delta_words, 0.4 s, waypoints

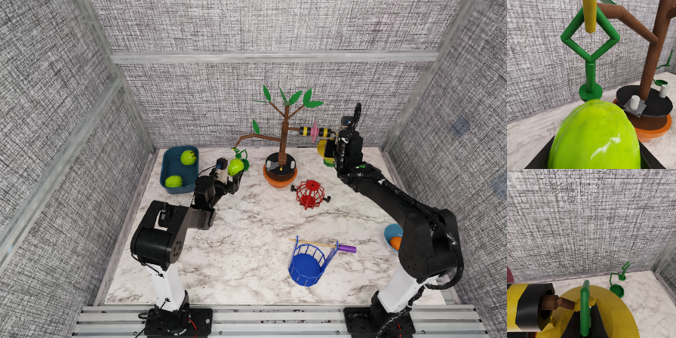R 300 613 654, 15 29 95, 99 -2 -14, 8. L -80 713 599, 48 5 88, 88 2 -48, 61. Camera 887, -1 77 64, 100 1 0

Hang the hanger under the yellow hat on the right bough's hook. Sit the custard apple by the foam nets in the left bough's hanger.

R left 1 near 1 close 7 L right 3 down 17 away 9 tipnear 3 close 7
